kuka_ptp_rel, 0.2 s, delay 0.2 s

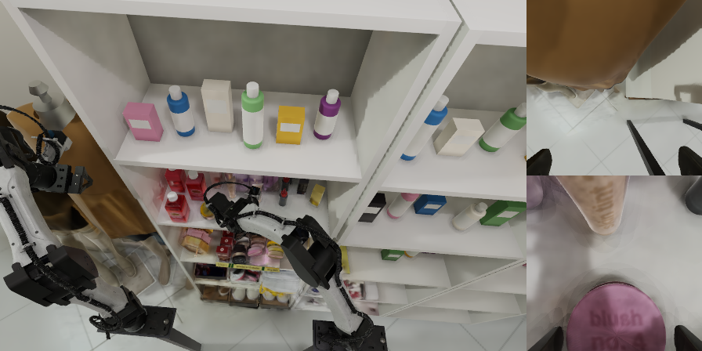R joints 54 127 95 -48 30 68, 338 9 392, 49 -18 -85, -29 -96 3, 82. L joints 41 91 110 -88 19 37, 278 477 662, 47 -2 -88, -1 -100 2, 94. Camera -110 -46 1315, 57 2 -82, 7 -100 2

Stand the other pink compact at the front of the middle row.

R: PTP_REL {A1 0.00, A2 0.00, A3 0.01, A4 -0.05, A5 0.02, A6 0.03}
R: GRIP(82.2)
